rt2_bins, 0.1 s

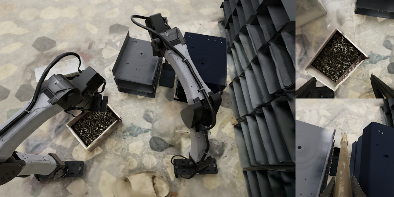R 486 -184 263, 58 -24 -78, -8 -97 24, 25. L 235 129 223, 24 -1 -97, -9 -100 -1, 90. Camera -27 -81 875, 40 -2 -91, -2 -100 1

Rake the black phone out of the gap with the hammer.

0 134 126 121 131 129 124 255 128 128 128 128 128 128 1
